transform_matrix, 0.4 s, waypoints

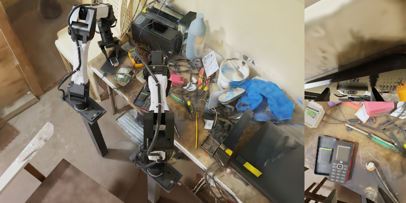R 236 -40 146, 29 13 -95, 43 -90 0, 47. L 289 321 26, -23 -45 -86, 89 -45 -1, 46. Camera -286 -451 1211, 38 32 -87, 66 -75 1
right matrix: 0.856 0.427 0.291 0.236 0.406 -0.904 0.133 -0.040 0.320 0.004 -0.947 0.146; gripper: 0.047
left matrix: 0.387 0.892 -0.233 0.289 0.772 -0.452 -0.448 0.321 -0.505 -0.007 -0.863 0.026; gripper: 0.046

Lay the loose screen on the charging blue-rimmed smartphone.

right matrix: 0.857 0.426 0.291 0.236 0.404 -0.905 0.133 -0.040 0.320 0.004 -0.947 0.146
left matrix: 0.430 0.894 -0.128 0.293 0.809 -0.444 -0.384 0.320 -0.400 0.061 -0.915 0.071; gripper: 0.045
